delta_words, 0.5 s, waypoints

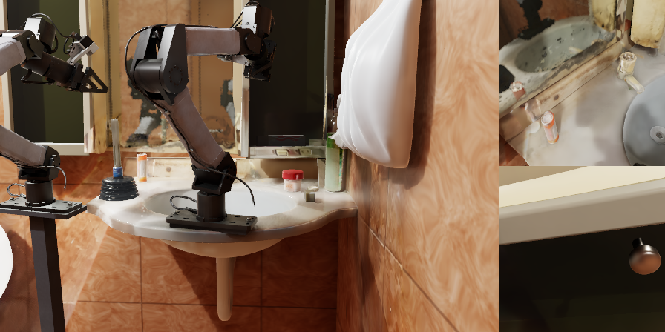R 38 -33 1247, 14 18 97, 19 -97 15, 56. L -415 27 1209, 67 41 62, 68 2 -74, 59. Camera 331, 0 20 98, 100 0 0

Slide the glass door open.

R left 11 up 47 tipaway 4 ccw 4 tipright 10 close 1 L left 2 near 7 tipnear 1 tipleft 1 open 1
